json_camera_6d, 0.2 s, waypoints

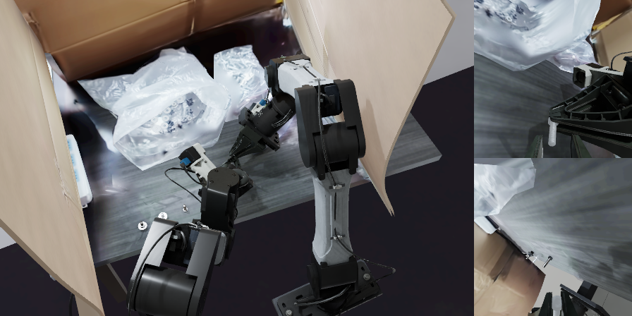R -5 -10 1142, -67 63 39, 75 56 36, 9. L -13 13 1112, 12 -59 80, 67 -55 -50, 24. Camera 1048, 0 -50 -86
{"right": {"position": [-0.005, -0.010, 1.142], "rotation": [-0.006, -0.531, 0.847, 0.745, 0.562, 0.358], "gripper": 0.009}, "left": {"position": [-0.013, 0.013, 1.112], "rotation": [-0.735, -0.593, -0.328, 0.667, -0.549, -0.503], "gripper": 0.024}}

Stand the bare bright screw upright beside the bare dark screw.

{"right": {"position": [-0.005, -0.010, 1.142], "rotation": [-0.007, -0.531, 0.848, 0.746, 0.562, 0.358], "gripper": 0.000}, "left": {"position": [-0.013, 0.011, 1.119], "rotation": [-0.738, -0.579, -0.348, 0.666, -0.540, -0.514], "gripper": 0.024}}
